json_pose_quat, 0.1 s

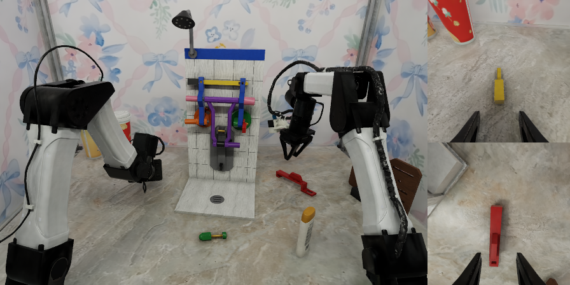R 470 -262 98, 8 8 -99, 59 -81 -2, 39. L 474 221 37, 86 15 -49, 17 -99 -1, 44. Camera -317 18 484, 92 -2 -40, -2 -100 1
{"right": {"position": [0.470, -0.262, 0.098], "rotation": [0.028, -0.950, -0.307, -0.052], "gripper": 0.039}, "left": {"position": [0.474, 0.221, 0.037], "rotation": [0.047, -0.862, -0.069, -0.501], "gripper": 0.044}}

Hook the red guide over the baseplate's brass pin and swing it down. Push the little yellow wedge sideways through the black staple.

{"right": {"position": [0.442, -0.269, 0.101], "rotation": [-0.003, -0.958, -0.285, 0.023], "gripper": 0.040}, "left": {"rotation": [0.047, -0.862, -0.069, -0.500]}}
